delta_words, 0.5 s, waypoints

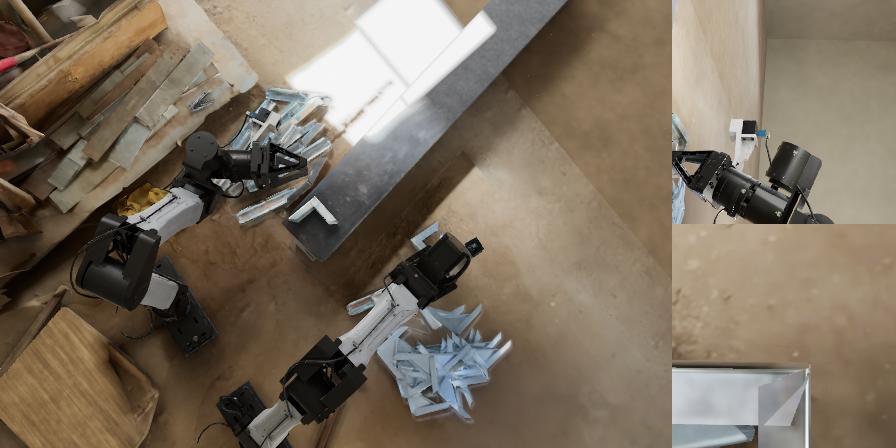R 227 1242 150, 39 90 22, 50 -1 -86, 15. L -66 1067 325, 100 1 -3, 1 -100 3, 49. Camera 1319, 0 98 20, 100 0 0

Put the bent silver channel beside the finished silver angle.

R right 33 down 35 near 7 tipaway 0 close 5 L right 0 tipaway 0 open 1
